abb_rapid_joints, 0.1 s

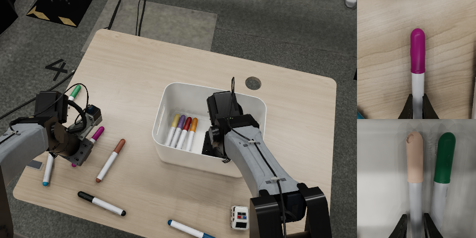R joints 25 116 81 -45 4 22, 379 -66 23, 19 1 -98, 5 -100 0, 24. L joints 17 93 48 -33 8 32, 293 295 14, 24 -6 -97, -27 -96 0, 13. Camera 61 -35 807, 44 12 -89, 27 -96 0
T_ROB_R: MoveAbsJ [25.1,115.8,80.8,-44.8,4.1,21.8], vmax, fine, tool0;
T_ROB_R: g_MoveTo 23.7;
T_ROB_L: MoveAbsJ [16.9,92.7,47.7,-32.6,7.6,31.6], vmax, fine, tool0;
T_ROB_L: g_MoveTo 13.4;

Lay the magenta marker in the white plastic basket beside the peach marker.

T_ROB_R: MoveAbsJ [25.2,113.3,84.8,-48.5,4.0,21.9], vmax, fine, tool0;
T_ROB_R: g_MoveTo 28.4;
T_ROB_L: MoveAbsJ [17.0,92.4,48.4,-33.5,7.0,31.8], vmax, fine, tool0;
T_ROB_L: g_MoveTo 0.0;
